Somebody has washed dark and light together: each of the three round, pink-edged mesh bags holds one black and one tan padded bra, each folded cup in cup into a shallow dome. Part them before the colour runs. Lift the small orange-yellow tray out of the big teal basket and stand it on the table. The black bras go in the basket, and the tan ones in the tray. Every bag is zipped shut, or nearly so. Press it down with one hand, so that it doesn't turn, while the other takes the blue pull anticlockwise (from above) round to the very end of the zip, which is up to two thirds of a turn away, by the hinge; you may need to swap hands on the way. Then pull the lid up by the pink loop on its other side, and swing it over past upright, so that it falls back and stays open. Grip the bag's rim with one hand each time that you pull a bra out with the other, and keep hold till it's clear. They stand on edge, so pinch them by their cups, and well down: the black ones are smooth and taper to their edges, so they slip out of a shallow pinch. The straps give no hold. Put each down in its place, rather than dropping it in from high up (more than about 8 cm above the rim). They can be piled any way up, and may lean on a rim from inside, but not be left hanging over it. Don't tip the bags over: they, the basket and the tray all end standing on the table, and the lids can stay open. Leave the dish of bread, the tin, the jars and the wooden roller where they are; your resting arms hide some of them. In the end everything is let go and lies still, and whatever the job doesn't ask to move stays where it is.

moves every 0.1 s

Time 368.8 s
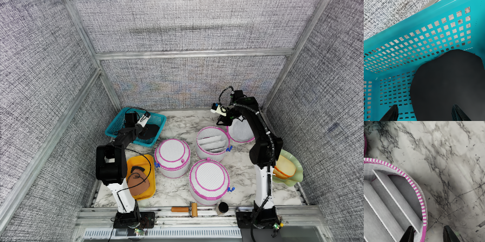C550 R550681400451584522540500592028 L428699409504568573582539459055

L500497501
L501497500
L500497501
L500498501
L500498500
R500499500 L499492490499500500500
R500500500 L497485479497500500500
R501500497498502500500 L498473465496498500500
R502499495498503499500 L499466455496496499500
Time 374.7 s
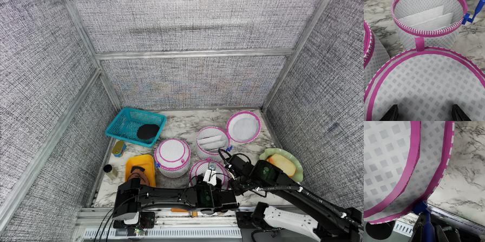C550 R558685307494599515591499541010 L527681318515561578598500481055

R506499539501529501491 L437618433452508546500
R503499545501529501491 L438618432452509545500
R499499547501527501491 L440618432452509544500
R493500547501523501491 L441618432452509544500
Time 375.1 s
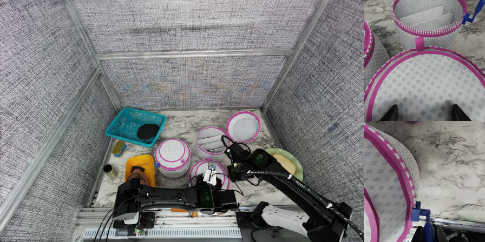C550 R559685320498599516599499513010 L527681318515561578598500481055

R489500547501520501491 L443618432452509543500
R484500545501516500491 L444618432452509542500
R480500544500513500491 L445618432452509542500
R475500541500509500491 L446618433452509541500
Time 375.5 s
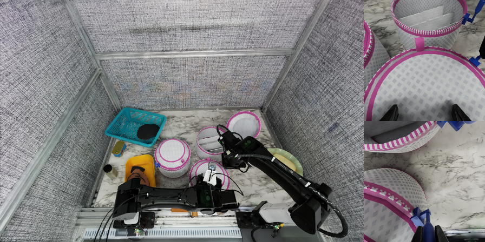C550 R553685333501599516600499496010 L527681318515561578598500481055

R472501538500507500491 L447618433452509541500
R469501532500504500491 L448618434453509541500
R465501529 L449618435453509540500
R461501524501501500491 L449617436453509540500
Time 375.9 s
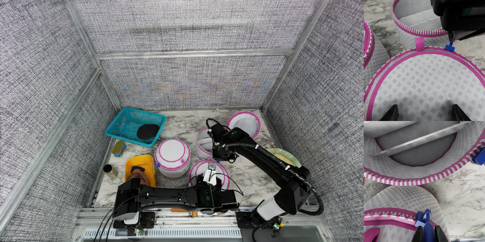C550 R543685343502599516600499493010 L527681318515561578598500481055

R459502520501499500491 L449617436454509540500
R456502514501497500491 L449617437454509540500
R454502510500495499491 L449617438454509540500
R452502503500493499491 L448617439455508540500
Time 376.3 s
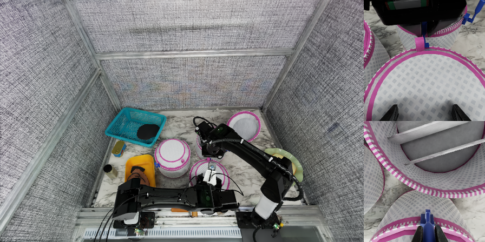C550 R530685346501599516600499498010 L527681318515561578598500481055

R453502498500492499491 L448616440455508540500
R458503492500491500491 L447616441455508541500
R461503489500491500491 L447616442456508541500
R466503487500492500491 L447614445458508540500
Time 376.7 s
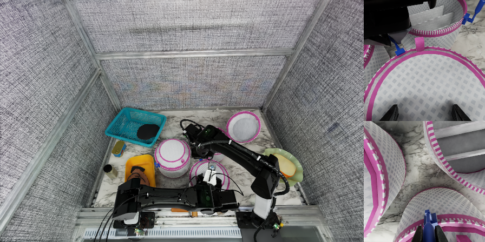C550 R518685344499599517600499507010 L527681318515561578598500481055

R469503486499492500491 L448613448460507540500
R480503491499494500521 L464586463472507530500
R489503496499497500521 L480559477484506520500
R496503499499499499517 L488539484490505513500
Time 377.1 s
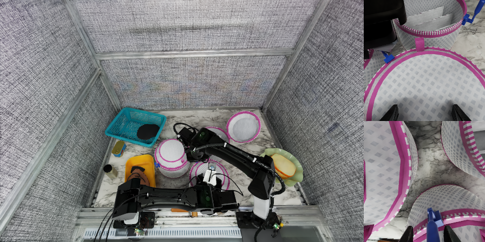C550 R513685341498598518599499513030 L527681318515560578598500481055

R499503500 L496521491496504507500
R502496499497500498500 L497509494497503506500
R504490497497500497500 L499494497499502503500
R500474498498500499500 L501481496499502501500
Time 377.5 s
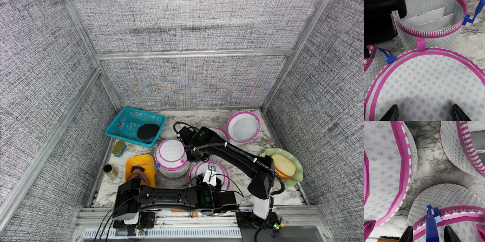C550 R513682340498598517599499513030 L527680318514560579598502481055

R497463500499500500500 L504469496499502499500
R498473500 L503476496
R502490497497500497500 L499489496
R506506494495500495500 L495502496499502504500
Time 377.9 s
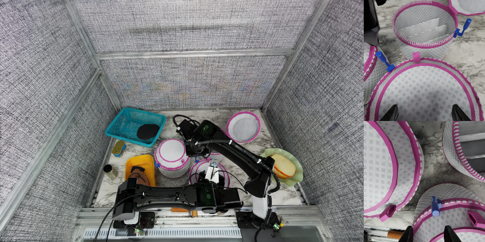C550 R511672341495598520599502513030 L529672318516559579598498481055

R504509495496500495500 L496504496499502504500
R501507498497500497500 L497503496499502503500
R500506499497500497500 L498503496499502502500
R500506499498499498500 L498503496
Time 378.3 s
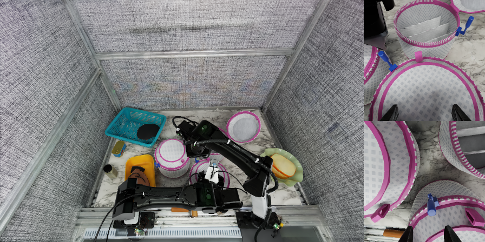C550 R512674341499599517599499513030 L528673318516559579598500480055

R499502500 L499502497
L499502497
L499502497
R499498499 L499501497
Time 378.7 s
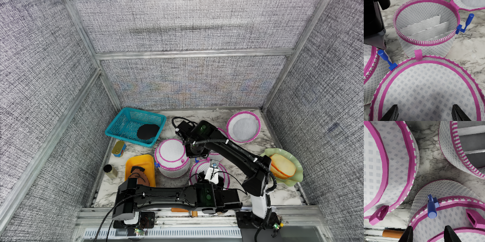C550 R512675341499599516599499513030 L528674318515560579598502479055

hold
L500498499
L500497500
L500497500
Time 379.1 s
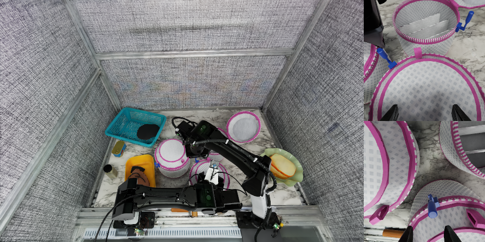C550 R512675341499599516599499513030 L528674317516560578598502479055

L500498500
hold
hold
hold
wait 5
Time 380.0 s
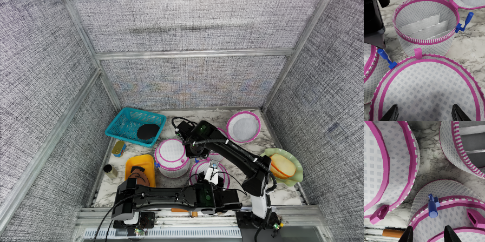C550 R512675340499599516599499514030 L528673317516560578598501479055

R499498501497492506522 L497496498498501499474
R499497502495483511522 L494492496496503499474
R505493504495473519512 L489485494493504496487
R512490507496468523500 L484480494491505495500
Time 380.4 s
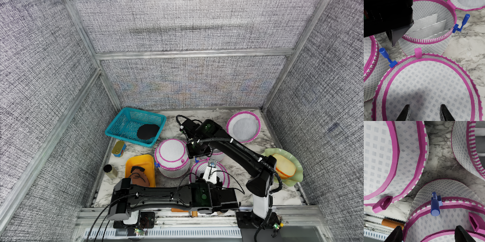C550 R514674340488599509595509528052 L526670316521562575597496477030

R516485505501463528500 L481480498489504494500
R513482502506459532500 L480482501488504494500
R512483493512456533500 L479488508487503495500
R510482489517455535500 L479492511487503497500
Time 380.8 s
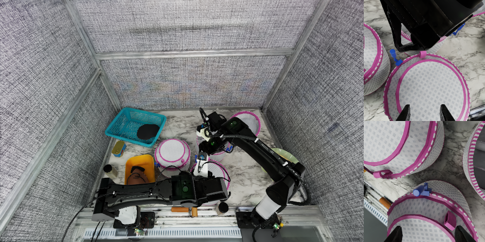C550 R524670340460592503575531558052 L520661316530567568595482476030

R510485483521456535500 L479496515486503500500
R510486480525458536500 L480499517486503502500
R509488475528460534500 L481506522484504507500
R507488472531461534500 L484508524483506510500
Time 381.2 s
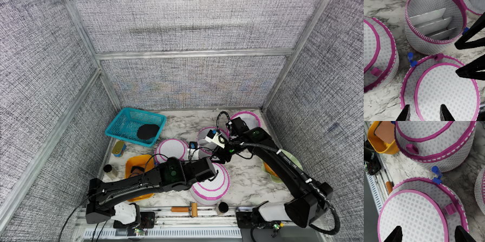C550 R533668334434575500539535585052 L512661324528576558596480480030

R503493469532462529500 L489514529479510516500
R501500468532463525500 L494526532475514523500
R495507470527466518500 L504536530474518525500
R491513473523468512500 L508539524474521524500
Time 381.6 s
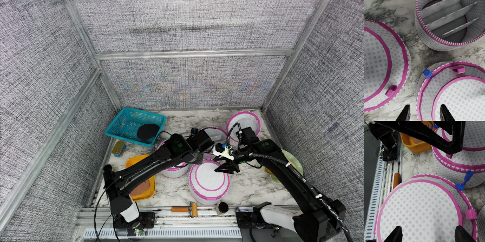C550 R535669324421561493502514599052 L510666337516591539597493477030

R487514479516473508500 L512534517477521519500
R486516481511476505500 L514527516481518513500
R490512487505484504500 L507519509487513508500
R494510493501491503500 L501513501491508505500
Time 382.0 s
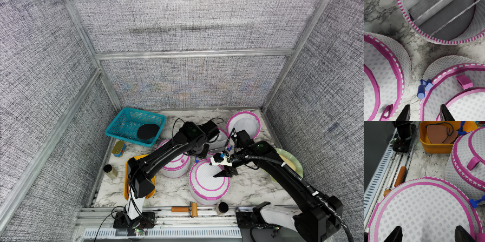C550 R532672320422560485481499598052 L514673343509597522593499463030

R497507496498496503500 L497508497494505504500
R497506496497497503500 L499505499496503502500
R498506496496498503500 L501504501498502501500
R497506496496498503500 L501505502
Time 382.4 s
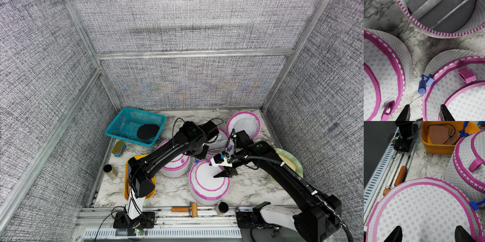C550 R532673320421560484478498598052 L514673342509598519592500460030

R498505497496499502500 L501505503
R498502499497500501500 L501505503
L500504503
hold
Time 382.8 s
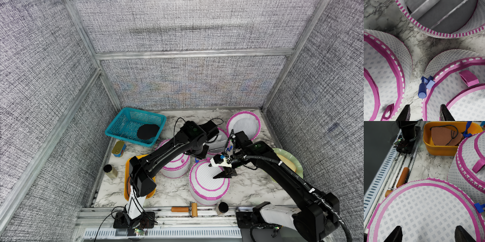C550 R531674319421558482477500597052 L514674343508598518592500460030

hold
hold
hold
R499513502500500500500 L502502502501500499500
R497525504501499500500 L503505505501500498500
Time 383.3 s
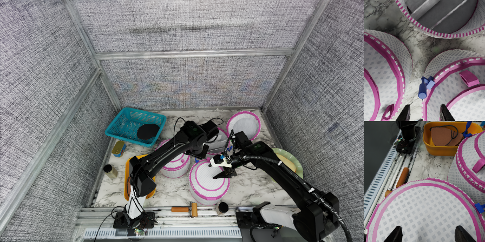C550 R531675319421558481477500597052 L514675343508598518592500460030

R502536501499500494500 L503516505
R507538500499501489500 L502527505
R518541499498503482500 L500528502
R529551496496504473500 L501518501502500497500
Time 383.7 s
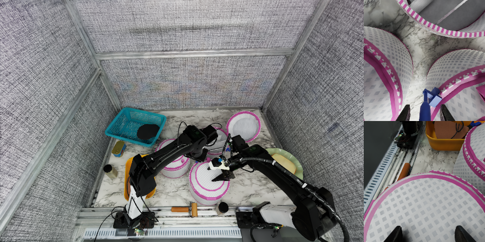C550 R531682319421558479476502597052 L513686343504599514592502460030

R541564491493505464500 L502503502503500495500
R552577486490505455500 L502493502504500495500
R562585481488505448500 L501489501503500495500
R571590477487505442500 L499490499503500496500
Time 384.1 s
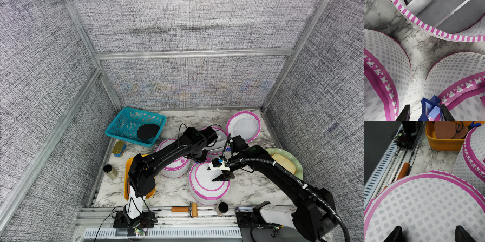C550 R531682318421558480475500597052 L514688344506599515592501460030

R573591479487505441500 L499490499502500497470
R575592480488506440500 L499491499502500497470
R575592481488506441500 L494491495502499497489
R575593482488506441500 L490490491502498496490
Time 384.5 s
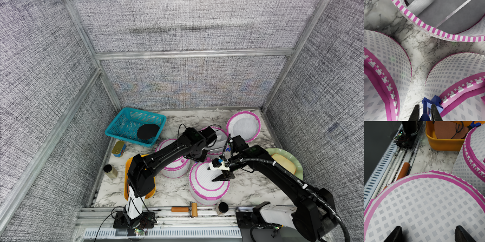C550 R531682319421558480475500597052 L514688344506599516592501460010

R574592483489506441500 L481491483502497497490
R574592484489506441500 L476490477501496497490
R573592485490507442500 L474490469501496498490
R572592486490507442500 L474490463501496498490
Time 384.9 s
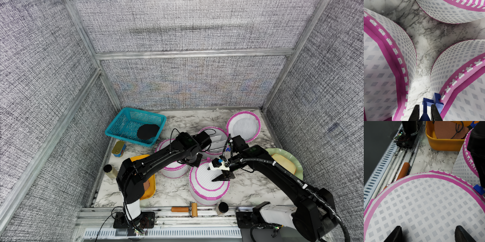C550 R531682319421558480475500597052 L506688337506598517592501461010

R572592487490507442500 L477490458501497498490
R571592487491507443500 L480490455502498498490
R570591488491507443500 L486489453502498498490
R569591488491507443500 L491489451502497498490
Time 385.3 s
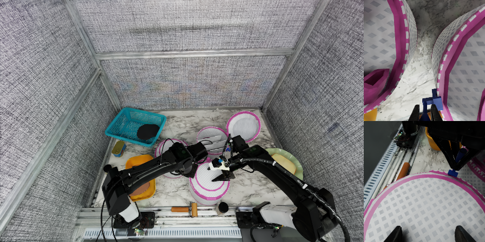C550 R531682319421558480475500597052 L501688324506598516592501462010

R569591488491507444500 L499489451502495498490
R568591488491506444500 L504489451502494498490
R567590487491506445500 L508489456502492497490
R567590487491506445500 L512489461503490497490
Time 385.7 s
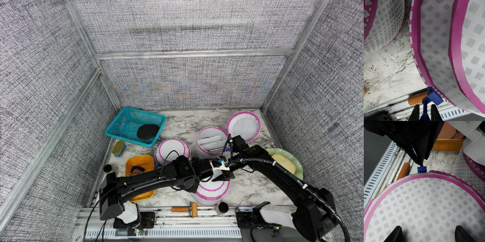C550 R531682319421558480475500597052 L503688308504599515593502463010

R567590487490506445500 L513488469504489496490
R566590486490506445500 L515488475503489496490
R564588486490506447500 L512488484502492497490
R561587486489506449500 L512488485501498497490
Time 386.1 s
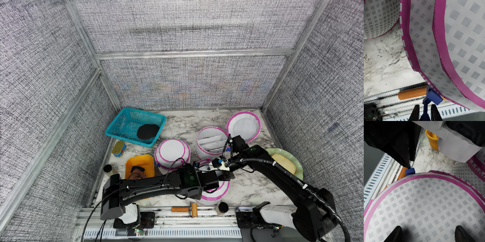C550 R531682318421558479475501597052 L505688303501598520596504473010

R542564490491505464500 L506488493500502496520
R523542494493504478500 L500488501499503495520
R514527498495504486500 L498489503499502496516
R505511501498503494500 L493492503
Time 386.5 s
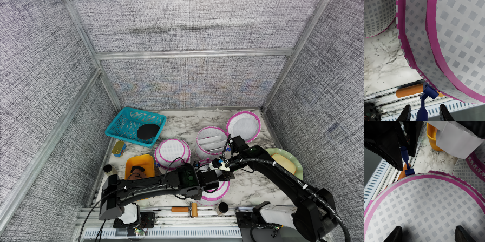C550 R531682318421557479475501597052 L506686303505598518596500472029

R503500500498502497500 L491489501500500501500
R501490500498501499500 L490485498500500503500
R501478502500501499500 L495469498500501501500
R500465504501501499500 L499457498501501499500
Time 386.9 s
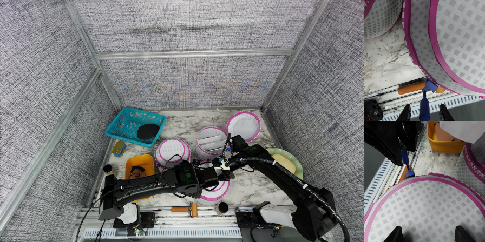C550 R530679318420557479475501597052 L506679303508598519596498472029

R500470505 L498467498
R501483502 L494487497500500503500
R503497498498501498500 L490504497499500507500
R503499498498501498500 L492506498499500506500
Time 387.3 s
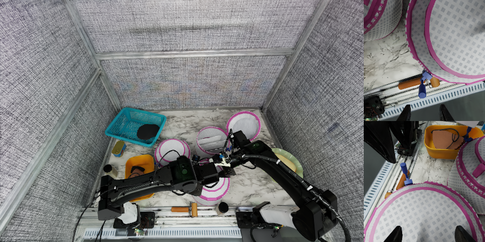C550 R530673319420556480475499597052 L506672303510598519596496472029

R502499499 L494506498500500505500
R502498499 L496505498500500504500
R502498500 L497504499500500504500
R502498501 L497503500
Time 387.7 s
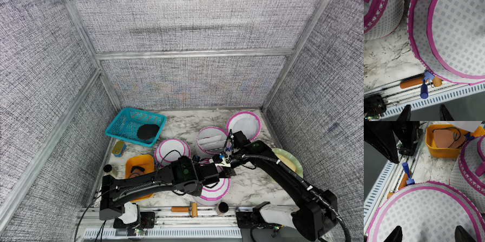C550 R530674319420557479476502597052 L505673303507598518596499472029

R501498502 L498502500
R501498502
R501499502
R501499502
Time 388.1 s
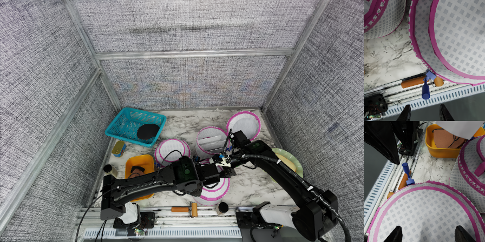C550 R530673319421557479476501597052 L505674303506598518596500472029

hold
hold
hold
hold
R506502502501505497500 L509498504499506492500
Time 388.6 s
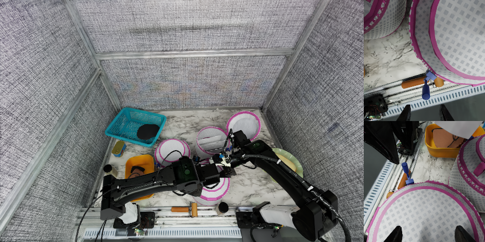C550 R530673319421558480476501597052 L505674303505598519596500472029

R512503505503510493500 L518497507498512485500
R521502507505517490500 L524494513499520477500
R528503508507523489500 L529487519500525469500
R534506510505528487500 L532483525505531464500
